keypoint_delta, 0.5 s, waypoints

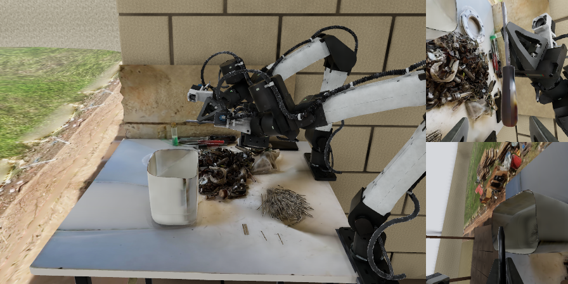R -35 324 953, -69 31 -65, -3 89 46, 7. L 77 319 870, -39 38 84, 12 -88 45, 62. Camera 546, 0 38 92, 100 0 0

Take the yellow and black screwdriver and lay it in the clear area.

R504490497496494503495483496 L499497504506494500503488509
